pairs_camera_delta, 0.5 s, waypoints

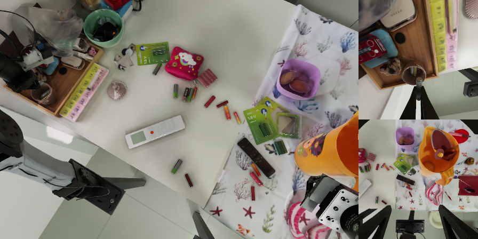R 294 141 432, 21 -16 96, 88 47 -12, 92. L -442 -106 705, 7 24 97, 72 66 -22, 9. Camera 758, 0 -26 -97

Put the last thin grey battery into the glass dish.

R: position x=+0 y=+0 z=+0 rotation rx=-0.3 ry=+0.8 rz=+0.1 grip=+1 | L: position x=-12 y=+4 z=+22 rotation rx=+0.8 ry=-0.7 rz=-0.1 grip=-9
